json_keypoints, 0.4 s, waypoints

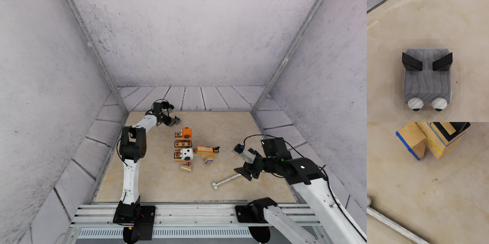R 187 -215 210, 39 38 -84, 79 -60 9, 83. L 588 157 85, 55 -47 -69, -65 -76 0, 83. Camera -43 62 784, 65 0 -76, 0 -100 0
{"right": {"points": [140.2, -261.1, 310.0, 145.9, -183.9, 204.8, 227.9, -246.1, 214.3]}, "left": {"points": [522.1, 213.0, 168.5, 553.9, 117.5, 85.3, 621.2, 195.9, 85.1]}}

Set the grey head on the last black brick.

{"right": {"points": [140.0, -260.9, 310.1, 145.7, -183.6, 204.7, 228.1, -246.2, 214.5]}, "left": {"points": [524.9, 212.9, 149.5, 555.8, 118.1, 64.8, 622.7, 197.9, 63.9]}}
